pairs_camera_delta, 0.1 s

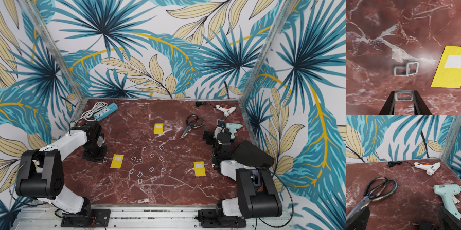R 228 79 908, 7 -56 82, 100 9 -2, 92. L -384 238 877, -3 67 74, 100 1 3, 24. Camera 882, 2 -63 -77

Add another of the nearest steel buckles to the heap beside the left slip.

R: position x=+0 y=+0 z=+0 | L: position x=-4 y=+6 z=+19 rotation rx=+1.4 ry=+1.0 rz=+1.2 grip=-24
